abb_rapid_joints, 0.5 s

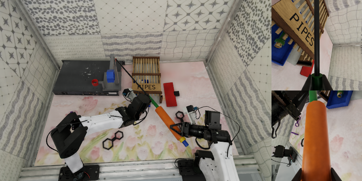R joints -10 35 26 -50 -59 3, 162 -185 153, 40 81 -44, 30 -57 -77, 41. L joints -56 100 64 8 -28 -86, 342 -64 164, 80 -39 -45, 25 -45 85, 17. Camera -138 5 928, 57 -1 -82, -5 -100 -2
T_ROB_R: MoveAbsJ [-9.7,34.8,26.4,-49.6,-59.4,3.2], vmax, fine, tool0;
T_ROB_R: g_MoveTo 41.0;
T_ROB_L: MoveAbsJ [-56.3,100.5,63.6,8.0,-27.6,-85.9], vmax, fine, tool0;
T_ROB_L: g_MoveTo 16.7;

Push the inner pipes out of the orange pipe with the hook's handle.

T_ROB_R: MoveAbsJ [-9.5,34.6,26.5,-49.1,-59.5,3.5], vmax, fine, tool0;
T_ROB_R: g_MoveTo 0.0;
T_ROB_L: MoveAbsJ [-56.8,99.5,63.0,7.8,-25.9,-85.8], vmax, fine, tool0;
T_ROB_L: g_MoveTo 0.0;
